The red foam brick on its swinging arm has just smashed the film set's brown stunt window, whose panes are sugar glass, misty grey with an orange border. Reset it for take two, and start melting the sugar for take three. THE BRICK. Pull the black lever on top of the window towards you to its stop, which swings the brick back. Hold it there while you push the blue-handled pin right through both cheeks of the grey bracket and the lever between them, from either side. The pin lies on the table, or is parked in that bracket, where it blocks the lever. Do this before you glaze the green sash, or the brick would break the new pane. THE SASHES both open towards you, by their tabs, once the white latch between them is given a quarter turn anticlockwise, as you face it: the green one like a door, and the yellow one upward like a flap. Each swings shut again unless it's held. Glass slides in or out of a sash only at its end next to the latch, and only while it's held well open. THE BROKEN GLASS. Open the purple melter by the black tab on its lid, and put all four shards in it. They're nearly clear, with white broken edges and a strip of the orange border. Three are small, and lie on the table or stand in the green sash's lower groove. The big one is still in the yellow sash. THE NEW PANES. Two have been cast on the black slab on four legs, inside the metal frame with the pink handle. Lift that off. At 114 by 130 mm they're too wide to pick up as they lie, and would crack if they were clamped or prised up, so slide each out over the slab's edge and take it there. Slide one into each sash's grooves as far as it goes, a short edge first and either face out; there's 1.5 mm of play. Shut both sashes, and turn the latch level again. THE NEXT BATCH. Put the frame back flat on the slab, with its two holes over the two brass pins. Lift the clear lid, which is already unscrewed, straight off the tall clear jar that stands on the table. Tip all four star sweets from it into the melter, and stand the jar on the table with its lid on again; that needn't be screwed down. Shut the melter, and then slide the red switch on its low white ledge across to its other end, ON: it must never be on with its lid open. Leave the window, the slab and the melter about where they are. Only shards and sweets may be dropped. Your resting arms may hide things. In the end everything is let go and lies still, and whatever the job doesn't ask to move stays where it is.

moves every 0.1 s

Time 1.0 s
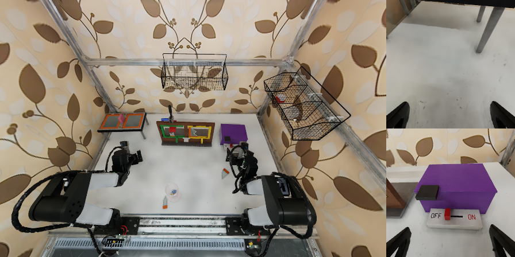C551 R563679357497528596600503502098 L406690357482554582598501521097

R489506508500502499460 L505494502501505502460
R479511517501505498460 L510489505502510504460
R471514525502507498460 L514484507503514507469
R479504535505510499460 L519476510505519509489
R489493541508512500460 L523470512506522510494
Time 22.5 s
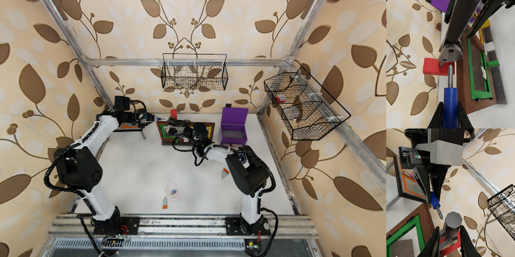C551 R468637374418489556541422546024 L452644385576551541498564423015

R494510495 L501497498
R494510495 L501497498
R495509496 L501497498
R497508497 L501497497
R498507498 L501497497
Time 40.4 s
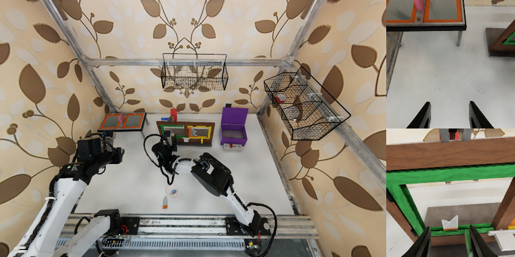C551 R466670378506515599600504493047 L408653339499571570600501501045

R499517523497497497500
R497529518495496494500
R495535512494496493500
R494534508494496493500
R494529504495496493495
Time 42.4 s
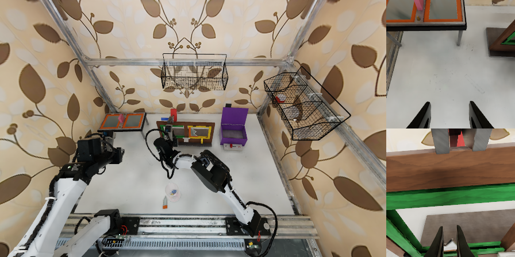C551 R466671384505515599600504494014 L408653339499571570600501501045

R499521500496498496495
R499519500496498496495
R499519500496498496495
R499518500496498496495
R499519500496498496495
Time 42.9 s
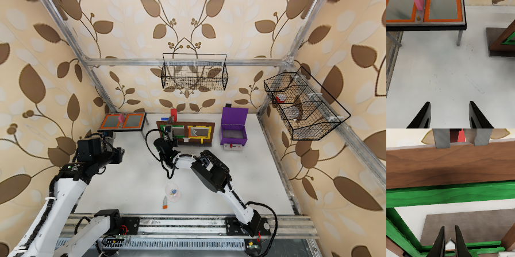C551 R466672384505515599600504494011 L408653339499571570600501501045

R499511500496498496507
R499503500496498496500
R499497499496498496500
R500490498497498496500
R500491488497498497500
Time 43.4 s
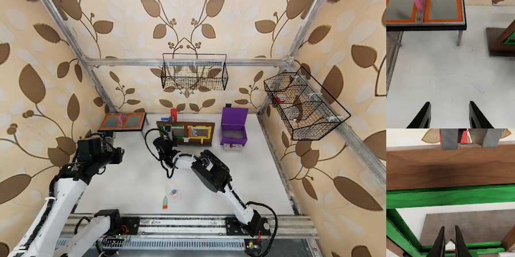C551 R466672384505517598600502495011 L408653339499571570600501501045

R499491480498498498500
R500491476
R501492478
R498493477
R498493477
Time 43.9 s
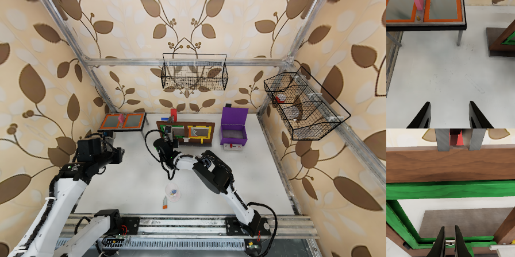C551 R467671381505518598600500495011 L408653339499571570600501501045

R498493477
R498493477
R498493478
R498494480
R501492483
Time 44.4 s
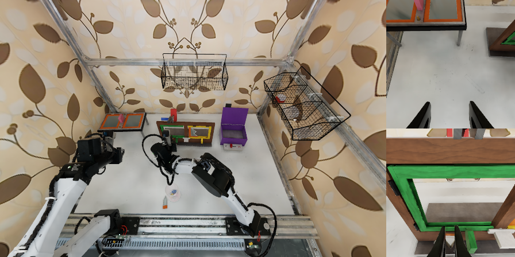C551 R465672375503519598600498497010 L408653339499571570600501501045

R504490488
R505488491500502502500
R505488493501502502500
R504489494
R504489494
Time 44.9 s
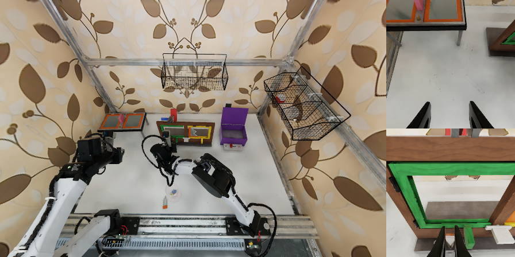C551 R466672374504519598600497496010 L408653339499571570600501501045

R503489494
R503489494
R503489494
R503489494
R503489494
R502490495
R501493497
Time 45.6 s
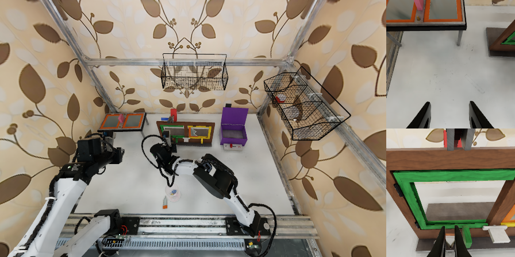C551 R466669373504518598600499496010 L408653339499571570600501501045

R501498499
R501502500
R501503500
R501503500
R501503500
R501503500
R501503500
R501503500
R501503500
R501502500
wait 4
R512497492497500499500
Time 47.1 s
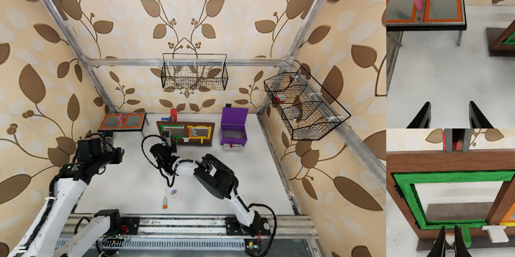C551 R467669372505518598600499495010 L408653339499571570600501501045

R524493483495500497500
R533488476494500496500
R523487482496500498500
R523490483495500498500
R526497482494500496500
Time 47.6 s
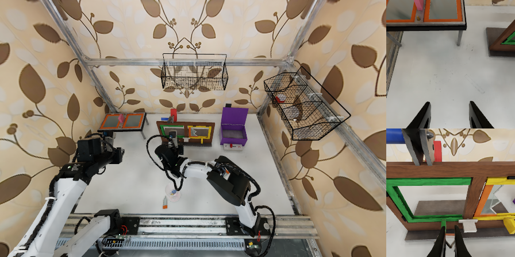C551 R478664365507523597600496494010 L408653339499571570600501501045

R534500478492500494500
R524498484494499496500
R526496488493499497500
R530499490491499496500
R539502488489499495500
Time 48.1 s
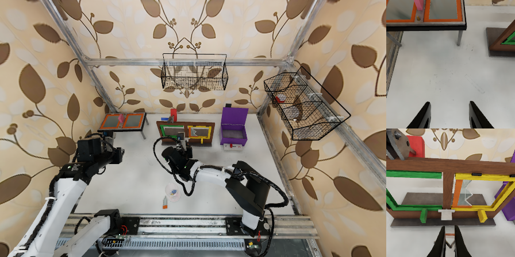C551 R490660358508530595599490495010 L408653339499571570600501501045

R530502492491499496500
R531503495491499496500
R532506496489499496500
R541508496487499496500
R531506498490499497500
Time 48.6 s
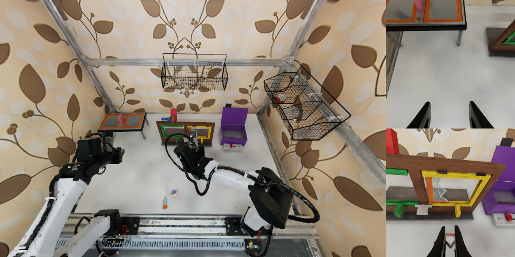C551 R506657356511539592599487493010 L408653339499571570600501501045

R530506499490498498500
R531509501488497497500
R539510502486497497500
R530507502489498497500
R527508504489496498500
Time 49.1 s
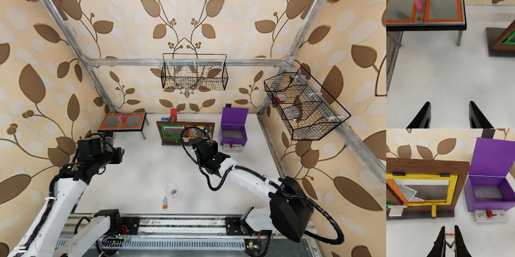C551 R521656357514547587599487491010 L408653339499571570600501501045

R528511506488496498500
R535512509487496498500
R528509507489496499500
R524509508490495500500
R524509512489494501500
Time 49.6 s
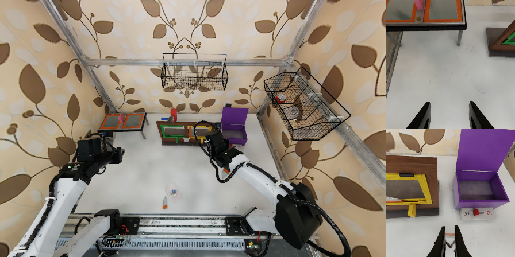C551 R535658360515557581599487491010 L408653339499571570600501501045

R529508516489494502500
R522504514492495502500
R517500518493494503500
R516500522493493504500
R523502528492494504500
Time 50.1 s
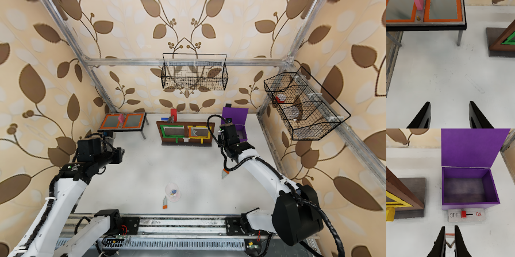C551 R549659365514565575599490491010 L408653339499571570600501501045

R519506524493495503500
R515510524492494503500
R515511527492494504500
R520509534493495505500
R517508528495496504500
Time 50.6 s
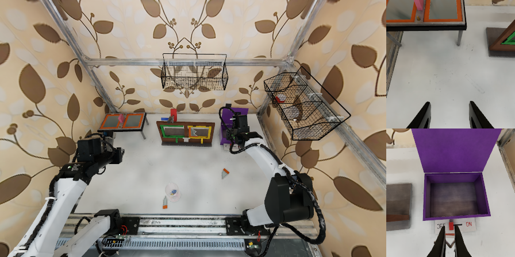C551 R561661375512571569599493489010 L408653339499571570600501501045

R515510527495495504500
R515511530494494505500
R520511537494495506500
R516511529495496504500
R510519522496495504500
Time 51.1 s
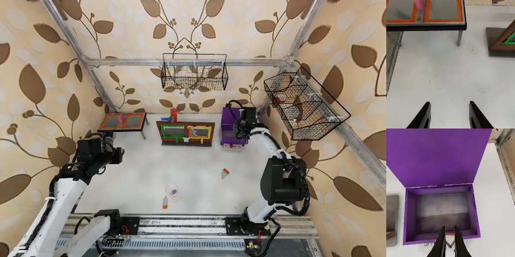C551 R570663385510575565599497488010 L408653339499571570600501501045

R503524518496495503500
R502526521497495503500
R501519519499495502500
R501515518501496502500
R499511517503496501500
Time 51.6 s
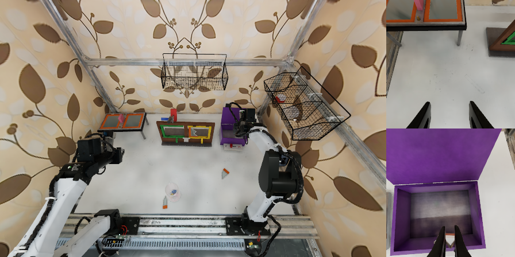C551 R571671387508578562599498490010 L408653339499571570600501501045

R498513517503496501500
R498516515501497501500
R498519513500497501500
R498520512500497501500
R498520511500497501500
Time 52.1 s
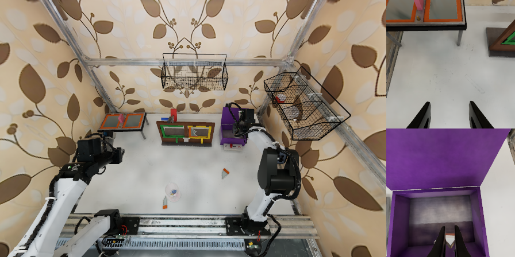C551 R571673390508577564600498490010 L408653339499571570600501501045

R498520510500497501500
R498519508499497501500
R498517507499497501500
R498515507499497501500
R498514506499497501530
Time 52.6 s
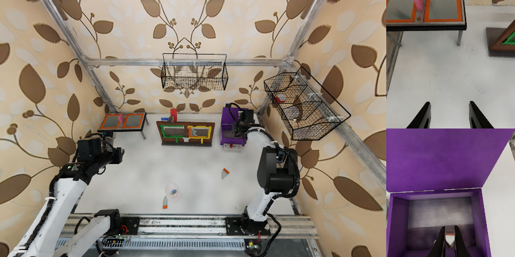C551 R571674391508576564599498490016 L408653339499571570600501501045

R498515506499497501530
R498515505499497501517
R498515505498497501500
R498515505498497501500
R498515505498497501500
R498515505498497501500
R498515505498497501500
R498515505498497501500
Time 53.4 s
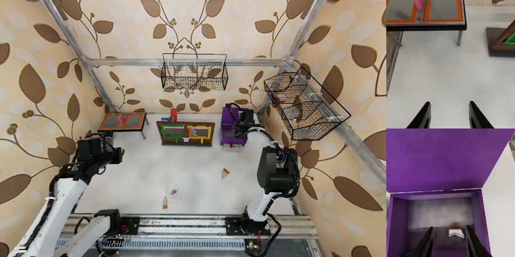C551 R571674391507576564600499490039 L408653339499571570600501501045

R498515505498497501500
R498512504499497501500
R499505504
R500498503
R500498502
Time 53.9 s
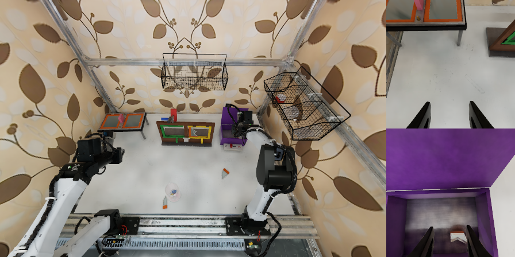C551 R571678392505577563600499493039 L408653339499571570600501501045

R501498501
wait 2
R500484489
R499469478
R496462466498501501531
R494456460498503502531
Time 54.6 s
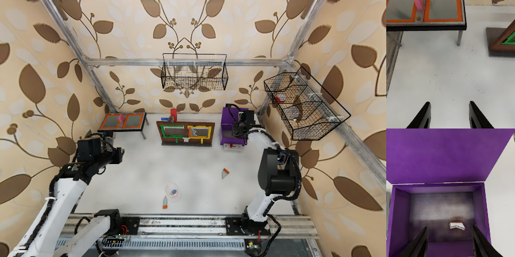C551 R570672387505578563600499493061 L408653339499571570600501501045

R489474456494508504517
R486499452488512506500
R487513460486511505500
R487519459485514505500
R489516458485516505500
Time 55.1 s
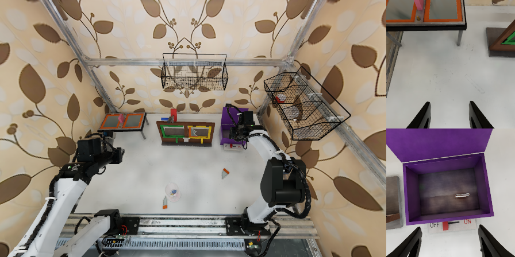C551 R565671374506585553598504483070 L408653339499571570600501501045

R491511462488515504500
R491510460488516505500
R490510458488518505500
R492508462489516504500
R490509460488516504500
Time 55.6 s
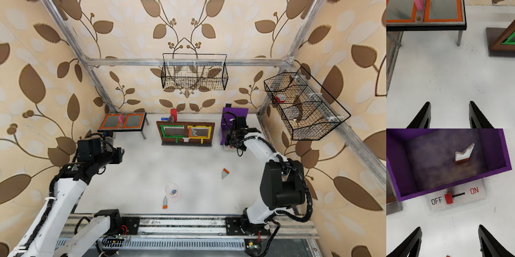C551 R560678362506592538594507467070 L408653339499571570600501501045

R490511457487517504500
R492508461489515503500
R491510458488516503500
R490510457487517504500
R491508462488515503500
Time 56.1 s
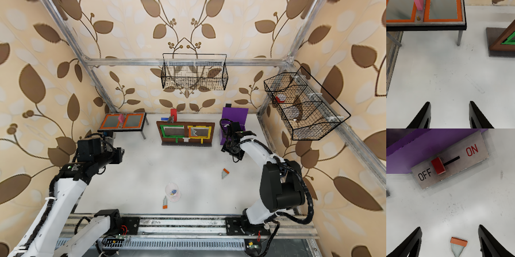C551 R555684350506597523587506452070 L408653339499571570600501501045

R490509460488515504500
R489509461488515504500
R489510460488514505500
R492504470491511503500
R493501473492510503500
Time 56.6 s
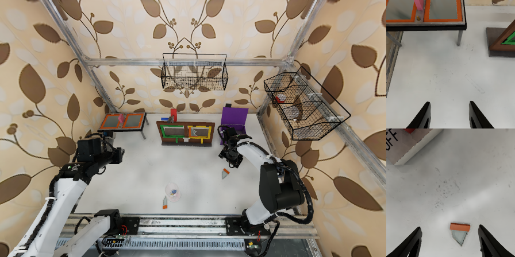C551 R551689341504599511579504439070 L408653339499571570600501501045

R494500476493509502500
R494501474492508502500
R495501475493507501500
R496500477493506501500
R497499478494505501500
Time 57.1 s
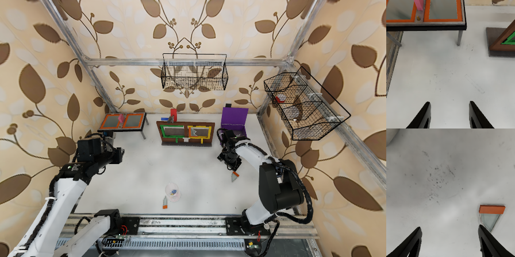C551 R549692336501600506574503433070 L408653339499571570600501501045

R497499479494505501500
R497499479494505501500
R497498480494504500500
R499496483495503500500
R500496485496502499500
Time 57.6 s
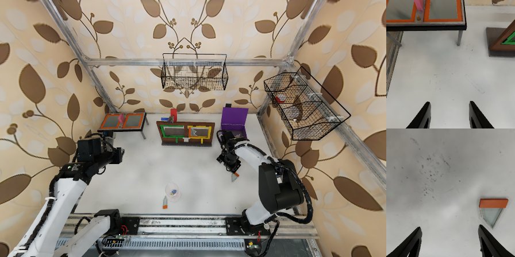C551 R548693334499600503572503431070 L408653339499571570600501501045

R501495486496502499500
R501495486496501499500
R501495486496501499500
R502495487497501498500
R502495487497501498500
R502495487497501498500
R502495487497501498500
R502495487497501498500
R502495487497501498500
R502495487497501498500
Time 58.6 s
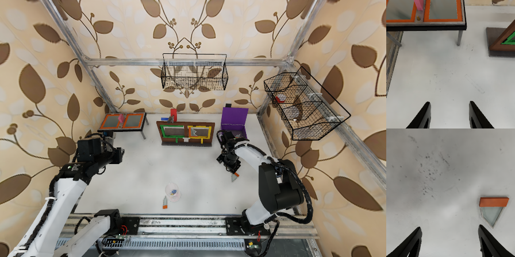C551 R548693333499600502571502430070 L408653339499571570600501501045

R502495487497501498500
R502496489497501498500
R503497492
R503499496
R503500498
